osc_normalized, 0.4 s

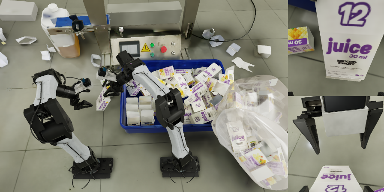R 334 158 197, -24 81 -54, 97 20 -13, 64. L 316 251 146, 15 -63 -77, -95 -30 6, 93. Camera -87 -17 875, 49 -3 -87, -2 -100 2

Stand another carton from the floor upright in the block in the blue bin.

[-0.039, -0.178, 0.286, -0.118, 0.031, -0.276, -0.29, 0.094, 0.050, 0.060, 0.051, 0.039, 0.267, -1.00]
